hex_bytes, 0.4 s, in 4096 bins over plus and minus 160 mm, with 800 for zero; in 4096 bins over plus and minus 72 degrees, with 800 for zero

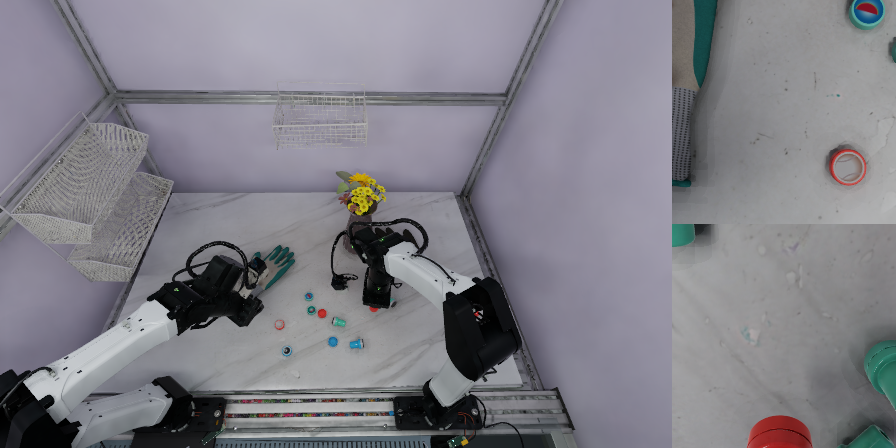R 111 780 376, 0 100 0, 16 0 99, 16. L -204 740 350, 28 87 41, 82 0 -57, 50. Camera 866, 1 77 64, 100 -1 0

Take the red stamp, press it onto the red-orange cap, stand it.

7FC80196F800800800FFF8008008008008008007E2
